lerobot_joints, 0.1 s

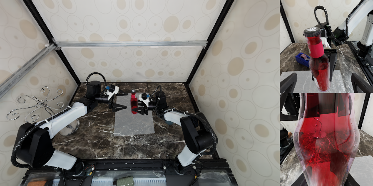R joints 19 98 49 30 -67 -13, 325 -30 197, 6 99 -11, 99 -7 -8, 49. L joints -21 91 64 2 67 23, 317 25 280, 1 -99 -16, -100 -1 -1, 94. Camera -58 -57 797, 64 -1 -77, -1 -100 1
{"right_j1.pos": 18.8, "right_j2.pos": 98.3, "right_j3.pos": 48.9, "right_j4.pos": 30.4, "right_j5.pos": -66.6, "right_j6.pos": -13.2, "right_grip.pos": 52, "left_j1.pos": -21.3, "left_j2.pos": 90.5, "left_j3.pos": 64.1, "left_j4.pos": 2.0, "left_j5.pos": 67.2, "left_j6.pos": 23.4, "left_grip.pos": 99}

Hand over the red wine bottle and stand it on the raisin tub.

{"right_j1.pos": 13.3, "right_j2.pos": 90.5, "right_j3.pos": 44.4, "right_j4.pos": 29.0, "right_j5.pos": -69.8, "right_j6.pos": -15.3, "right_grip.pos": 8, "left_j1.pos": -18.3, "left_j2.pos": 89.3, "left_j3.pos": 63.5, "left_j4.pos": -5.8, "left_j5.pos": 69.2, "left_j6.pos": 28.4, "left_grip.pos": 100}
